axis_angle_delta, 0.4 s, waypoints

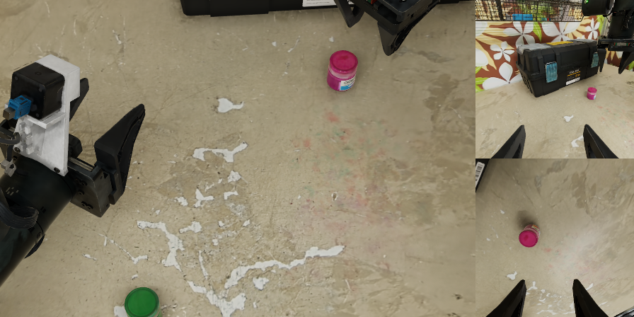R 416 -149 132, 2 -4 -100, -76 -65 1, 51. L 306 113 158, 86 -50 -4, -51 -86 -2, 59. Camera -112 1 716, 54 -1 -84, -2 -100 0

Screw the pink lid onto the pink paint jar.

right position: 0.0 0.0 -0.1; rotation: -0.73 -0.64 0.25 0.3; gripper: 5.2
left position: 0.0 0.4 0.2; rotation: -0.42 -0.65 -0.63 1.3; gripper: 6.0
